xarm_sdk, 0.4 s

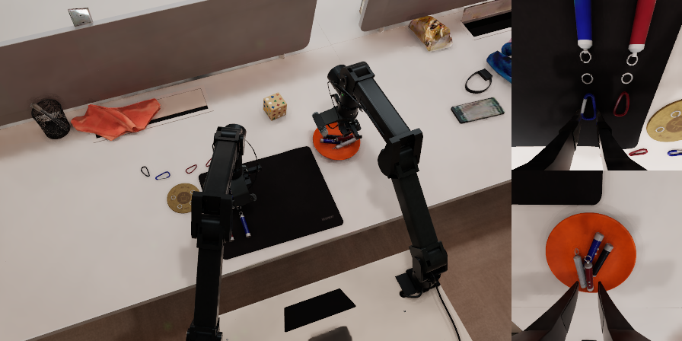R 483 -277 60, -1 -2 -100, 100 -3 -1, 24. L 419 99 18, -4 0 -100, -1 100 0, 22. Camera -238 265 1246, 49 -17 -86, -33 -94 0
right.set_servo_cartesian([482.5, -277.3, 59.9, -179.3, 0.9, 88.3])
right.set_gripper_position(236)
left.set_servo_cartesian([418.9, 99.1, 17.5, 179.8, -2.1, -179.2])
left.set_gripper_position(216)

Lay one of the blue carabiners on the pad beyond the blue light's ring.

right.set_servo_cartesian([480.8, -276.8, 58.8, -179.0, 0.1, 88.7])
right.set_gripper_position(246)
left.set_servo_cartesian([419.2, 100.0, 21.0, 179.4, -1.6, -179.5])
left.set_gripper_position(108)
